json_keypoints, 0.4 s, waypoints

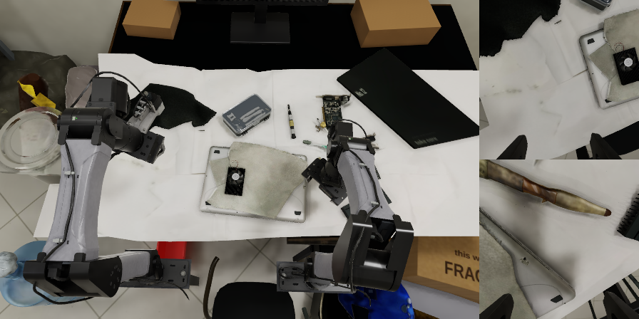R 239 -254 87, -3 1 -100, -71 -71 1, 83. L 286 210 255, 32 -15 -93, -39 -92 1, 60. Camera -41 -26 899, 41 2 -91, 3 -100 -1
{"right": {"points": [242.1, -254.6, 206.8, 275.2, -217.4, 86.1, 202.6, -290.1, 87.6]}, "left": {"points": [246.6, 228.4, 366.7, 270.0, 173.8, 255.0, 301.2, 247.2, 254.1]}}

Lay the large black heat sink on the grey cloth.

{"right": {"points": [226.0, -308.4, 214.1, 264.2, -274.2, 94.0, 186.1, -341.1, 94.2]}, "left": {"points": [247.0, 228.8, 366.2, 270.6, 174.2, 254.6, 301.4, 248.1, 253.7]}}
